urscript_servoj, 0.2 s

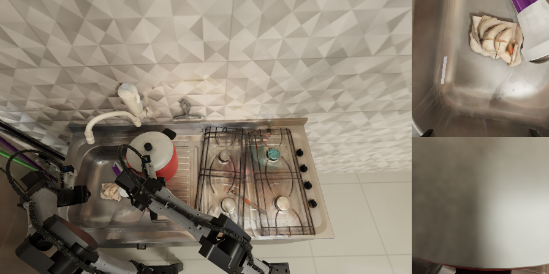R joints 57 120 103 -51 17 43, 314 183 296, 45 14 -88, 19 -98 -5, 28. L joints 49 112 82 -48 9 38, 291 491 238, 25 5 -97, 17 -99 -1, 65. Camera 73 -30 1094, 48 1 -88, -2 -100 -3
servoj([0.9865, 2.0925, 1.7910, -0.8821, 0.3022, 0.7428]) # right
rq_move(178) # right
servoj([0.8514, 1.9608, 1.4306, -0.8360, 0.1531, 0.6635]) # left
rq_move(76) # left

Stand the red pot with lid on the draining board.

servoj([0.9843, 2.0593, 1.6892, -0.6451, 0.5037, 0.8013]) # right
rq_move(255) # right
rq_move(75) # left
